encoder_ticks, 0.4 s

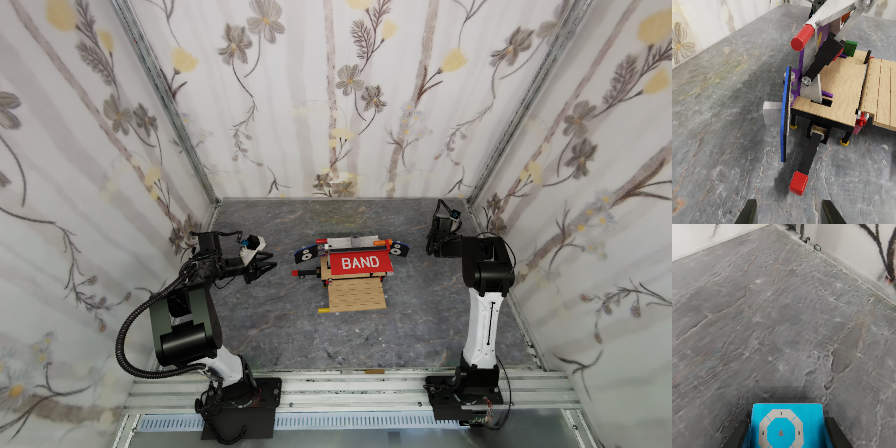R joints -1 131 76 17 29 21, 551 -402 15, 67 -51 -55, -60 -80 1, 41. L joints 19 92 53 -26 67 64, 344 257 142, 42 -83 -38, -89 -45 1, 35. Camera -127 63 893, 64 -2 -77, -1 -100 1
2037,3537,2912,2245,2380,2287,41,2260,3099,2647,1752,2808,2776,35

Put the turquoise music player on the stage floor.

2036,3479,2925,2171,2381,2287,36,2260,3099,2647,1752,2808,2776,36
